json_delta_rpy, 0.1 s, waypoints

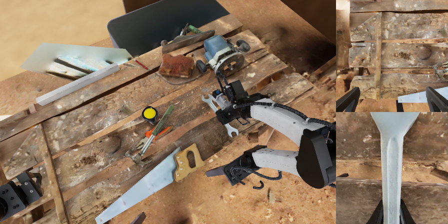R 231 -336 29, 22 4 -97, 0 -100 -4, 20. L 281 351 319, 50 -1 -86, -1 -100 0, 94. Camera 103 23 784, 33 -19 -92, -50 -87 0

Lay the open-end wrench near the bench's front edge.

{"right": {"position": {"x": 7.2, "y": 0.1, "z": -13.7}, "rotation": {"roll": -0.1, "pitch": -1.2, "yaw": 0.0}, "grip": 0.00}}
